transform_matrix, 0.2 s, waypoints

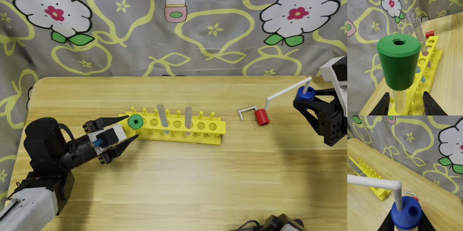R 257 -303 261, 73 37 -57, 45 -89 0, 32. L 300 66 139, 42 -87 -27, -87 -30 -40, 49. Camera 76 -9 712, 39 -6 -92, -15 -99 0
right matrix: 0.507 0.452 0.734 0.257 0.253 -0.892 0.374 -0.303 0.824 -0.004 -0.567 0.261; gripper: 0.032
left matrix: -0.262 -0.868 0.422 0.300 -0.400 -0.300 -0.866 0.066 0.878 -0.396 -0.269 0.139; gripper: 0.049

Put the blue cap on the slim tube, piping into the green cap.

right matrix: 0.510 0.457 0.729 0.257 0.258 -0.889 0.377 -0.303 0.821 -0.004 -0.571 0.261; gripper: 0.000
left matrix: -0.277 -0.850 0.448 0.314 -0.403 -0.321 -0.857 0.057 0.872 -0.418 -0.254 0.142; gripper: 0.050
